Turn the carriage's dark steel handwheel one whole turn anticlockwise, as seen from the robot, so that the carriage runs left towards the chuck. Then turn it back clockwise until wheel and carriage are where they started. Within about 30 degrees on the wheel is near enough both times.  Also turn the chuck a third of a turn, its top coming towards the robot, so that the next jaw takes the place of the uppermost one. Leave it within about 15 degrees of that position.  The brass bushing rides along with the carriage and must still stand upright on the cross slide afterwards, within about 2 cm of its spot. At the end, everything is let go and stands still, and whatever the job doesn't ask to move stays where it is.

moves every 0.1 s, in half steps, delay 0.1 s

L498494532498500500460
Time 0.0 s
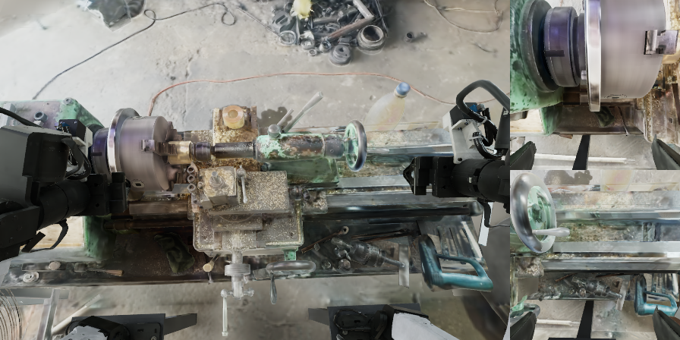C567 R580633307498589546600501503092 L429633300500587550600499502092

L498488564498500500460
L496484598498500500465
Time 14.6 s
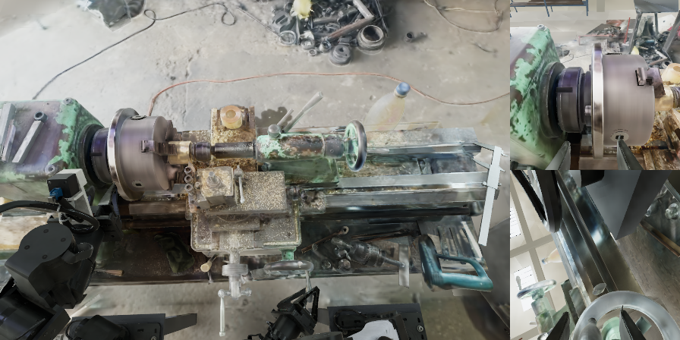C567 R533699258557539572446584498044 L428635302497537593600501503035

R490496499498496600500
R488490499501496614500
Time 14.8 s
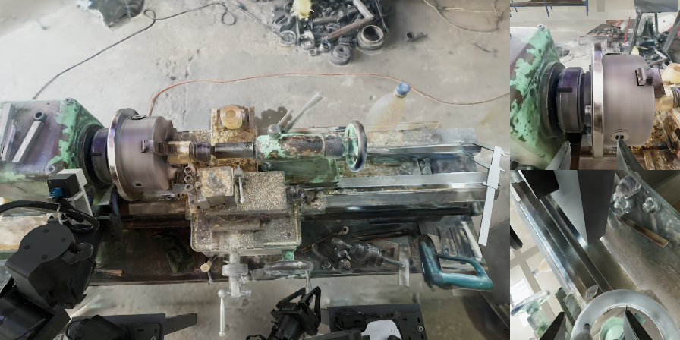C567 R533700258547552571428570497044 L428635302497537593600501503035

R490488499505496617500
R492490499507498617500
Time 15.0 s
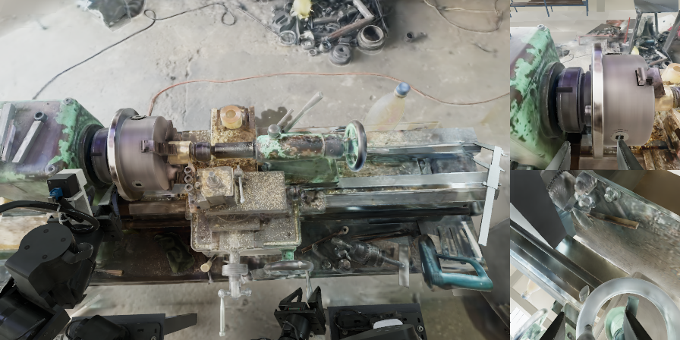C567 R532701257526565571409541495044 L428635302497537593600501503035

R494490502507500617500
R494488504506502597500
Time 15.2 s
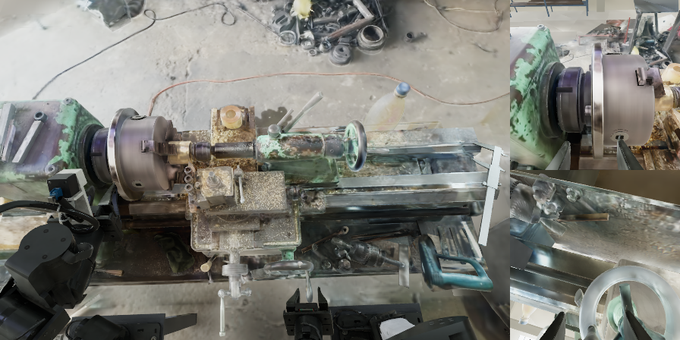C567 R531701257502570571400508495044 L428635302497537593600501503035

R496488506507504579500
R496490504507502547500
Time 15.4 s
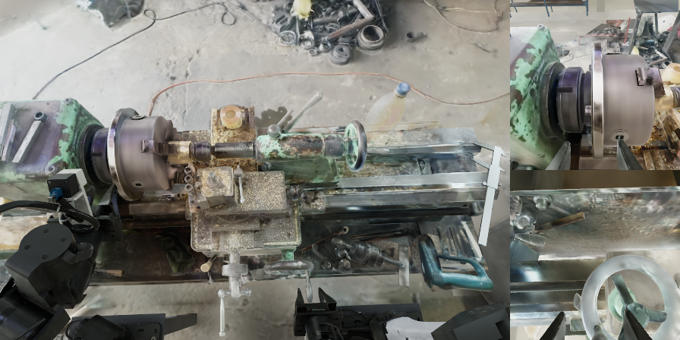C567 R532701257485568572402483496044 L428635302497537593600501503035

R496490504506502524500
R494490502503502514500
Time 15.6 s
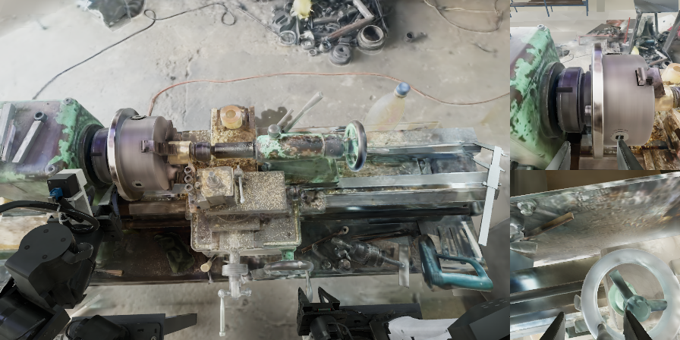C567 R532701258483566573402479496044 L428635302497537593600501503035

R492492499503500510500
R494492500501498508500
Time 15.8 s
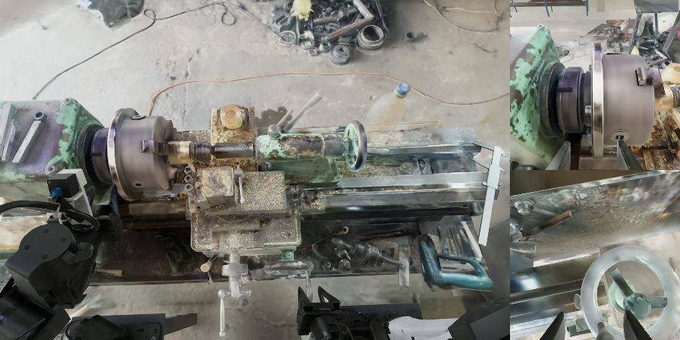C567 R532701258482566573403477497044 L428635302497537593600501503035

R494494500502498506500
R494494498
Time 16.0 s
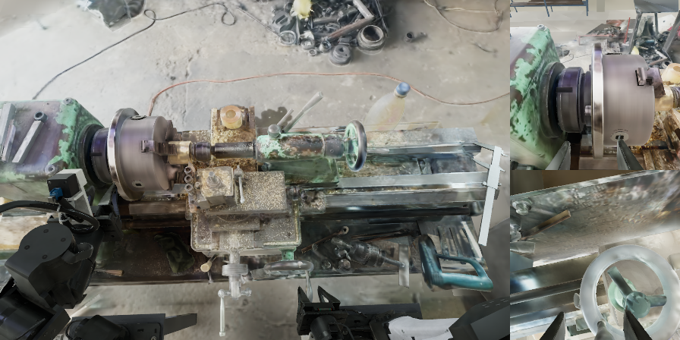C567 R531700258481565573403476497044 L428635302497537593600501503035

R496496498
hold
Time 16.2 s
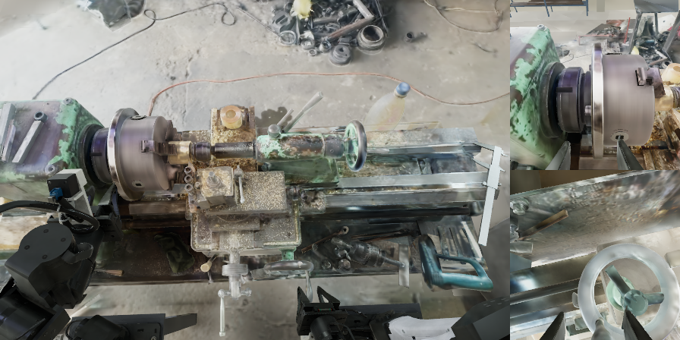C567 R531700258480565574403475496044 L428635302497537593600501503035

R498500500500500502466
R498500500500500502466
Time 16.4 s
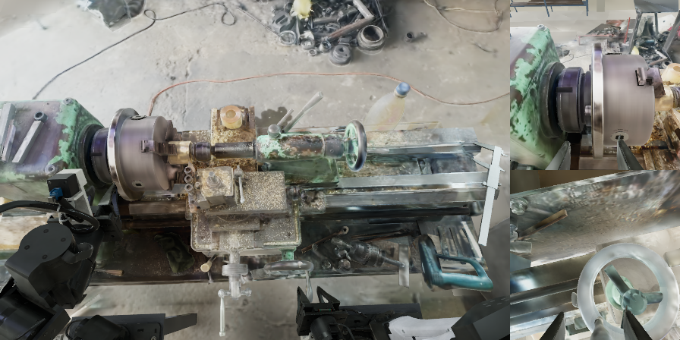C567 R531700258480565574403475496026 L428635302497537593600501503035

R498492500501500480484
R504486500501500456494
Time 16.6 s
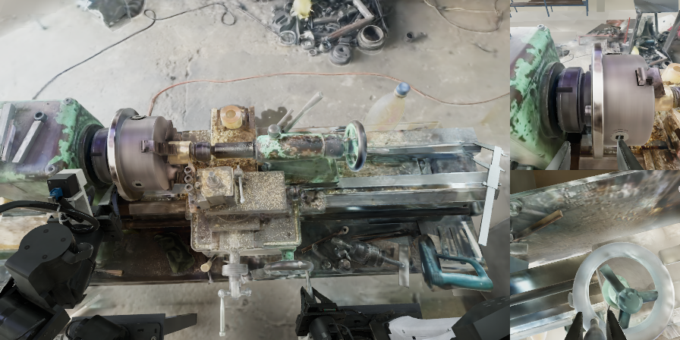C567 R530699258482565574403477496017 L428635302497537593600501503035

R496474498501500420494
R492466497501500394494
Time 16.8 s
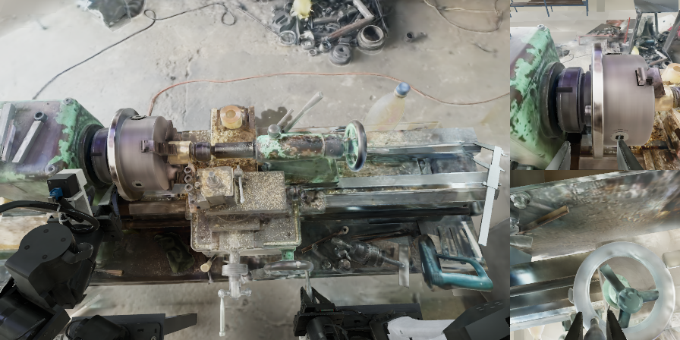C567 R530698258492566575400492496017 L428635302497537593600501503035

R482464497502500382490
R476466496500500380490
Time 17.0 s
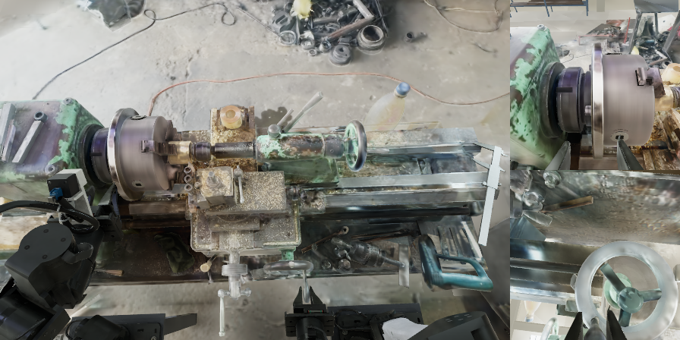C567 R528694258515563576404526497017 L428635302497537593600501503035

R476474496496500400504
R478482497495502420500
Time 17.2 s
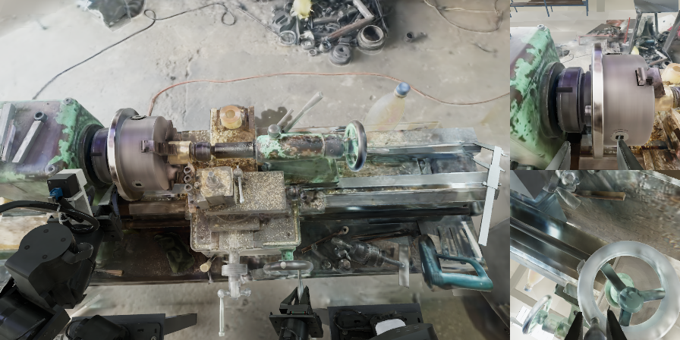C567 R526692258534554577417555498017 L428635302497537593600501503035

R488490497495502452514
R494494498494502474500
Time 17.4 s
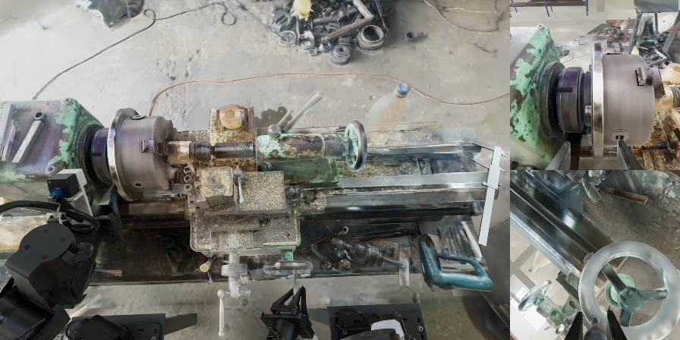C567 R525690258542547578428569498025 L428635302497537593600501503035

R496500498493502512523
R494506498494500536515
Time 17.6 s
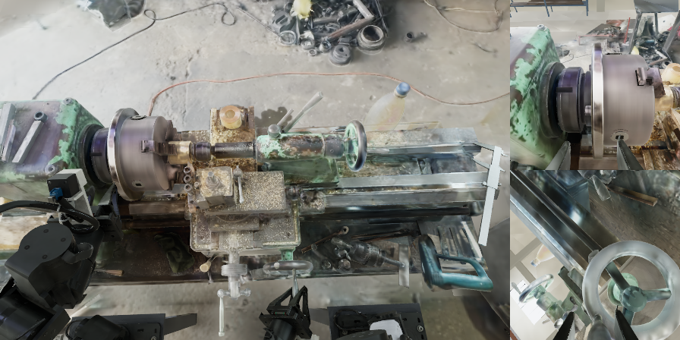C567 R525690258542547578427569497037 L428635302497537593600501503035

R496504498497500574507
R500496500502498598500
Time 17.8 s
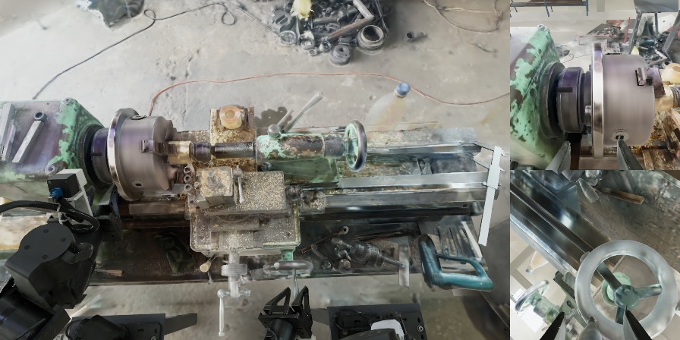C567 R524692257532556576415553496044 L428635302497537593600501503035

R498492502507498615500
R500490506509502617500
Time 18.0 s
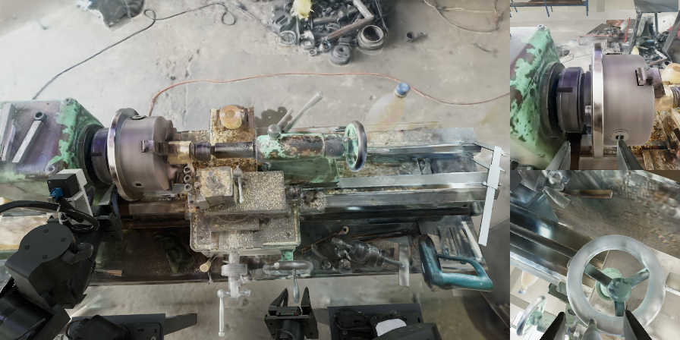C567 R523692257509564576402521494044 L428635302497537593600501503035

R501490508510506619500
R501488508510508621500
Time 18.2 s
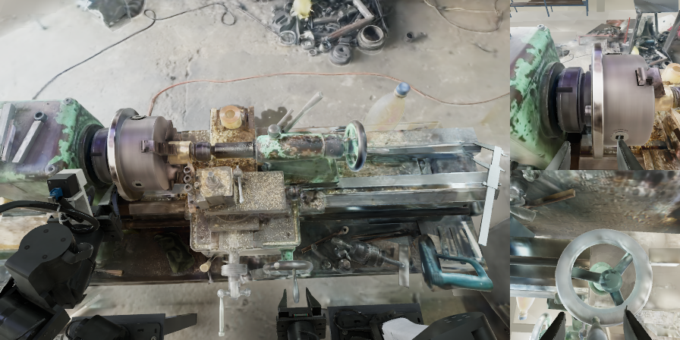C567 R523693256487563577401486494044 L428635302497537593600501503035

R501486510510512623500
R501482512510514625500
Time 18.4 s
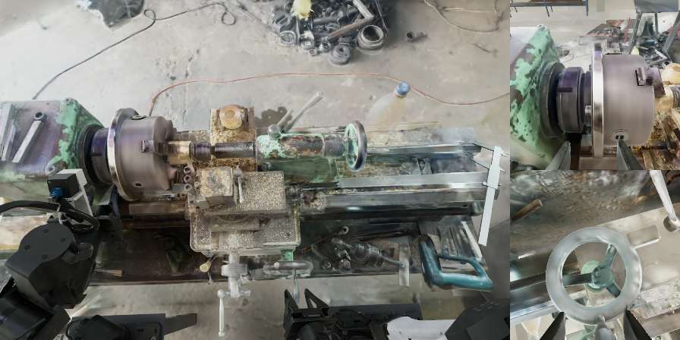C567 R522693256467554577412453494044 L428635302497537593600501503035

R503480514509516607500
R505478514508516589500
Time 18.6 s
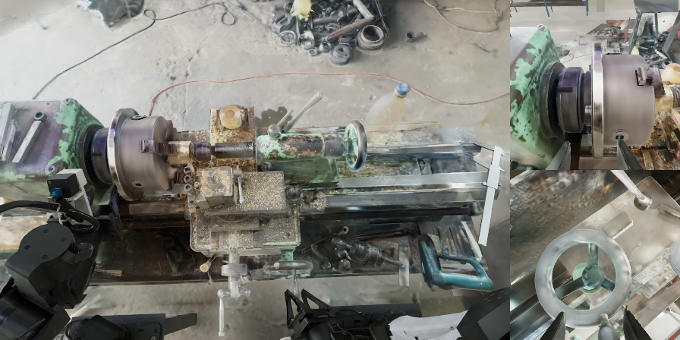C567 R522694256454541579430429496044 L428635302497537593600501503035

R503478512506512557466
R505484512506508528466
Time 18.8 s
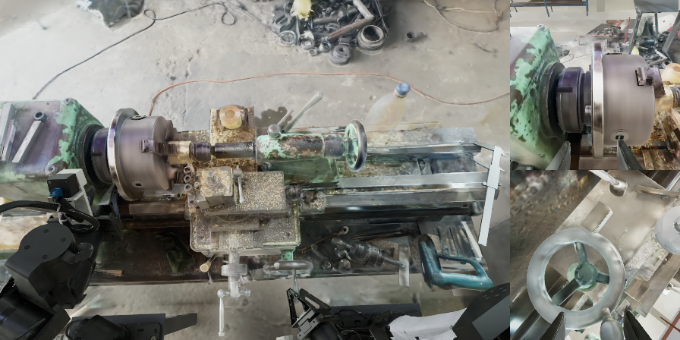C567 R521691257449530580447415497027 L428635302497537593600501503035

R501494510505504488484
R497502508505504458493
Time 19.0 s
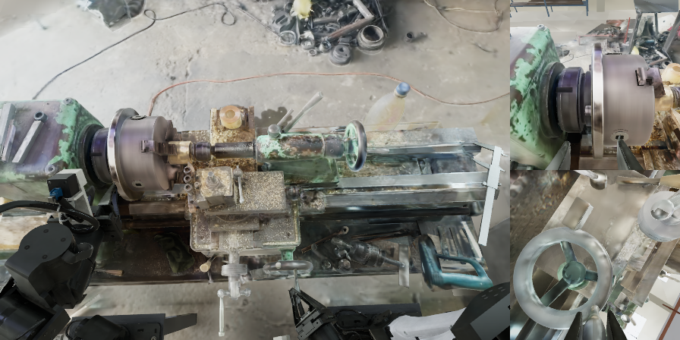C567 R521690257448528581449414497017 L428635302497537593600501503035

R480502505505502420493
R466504504509500390493
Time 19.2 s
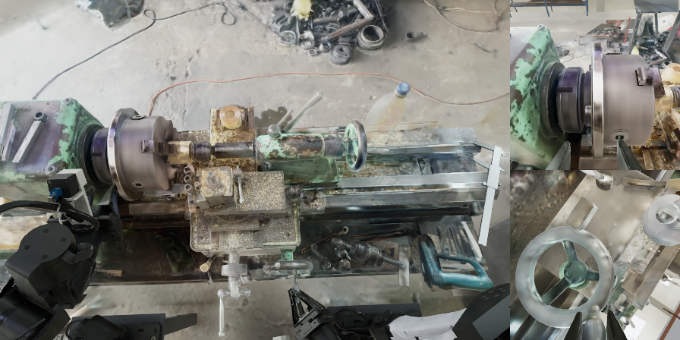C567 R520690257454536582437423498017 L428635302497537593600501503035

R460510503508496372490
R458516503507494366490
